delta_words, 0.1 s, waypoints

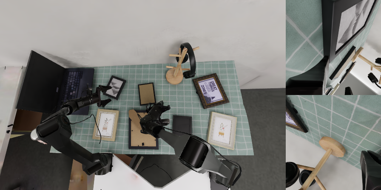R 38 811 178, 38 67 63, -86 51 -3, 0. L -294 825 247, 72 55 43, 23 -77 59, 97. Camera 893, -9 96 27, 100 9 0

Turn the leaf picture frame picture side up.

R right 0 L right 6 up 5 near 11 tipnear 2 tipright 2 open 1
